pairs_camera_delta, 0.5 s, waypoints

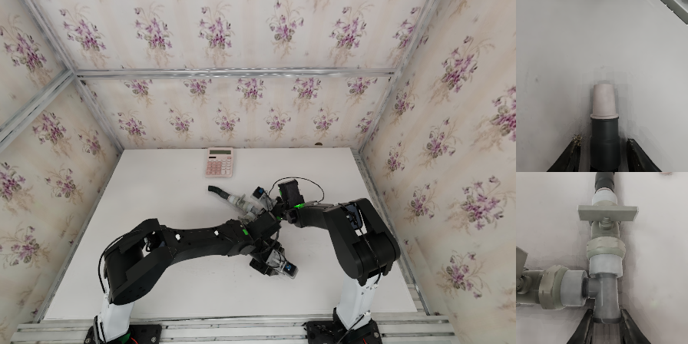R 14 157 867, -61 18 77, 52 -64 57, 25. L 67 304 746, 55 63 55, -52 77 -36, 43. Camera 791, 1 -64 -77

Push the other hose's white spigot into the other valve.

R: position x=+0 y=+0 z=+0 rotation rx=+0.1 ry=+0.0 rz=+0.1 grip=-25 | L: position x=-3 y=+2 z=+5 rotation rx=+0.0 ry=-1.7 rz=+0.1 grip=+1
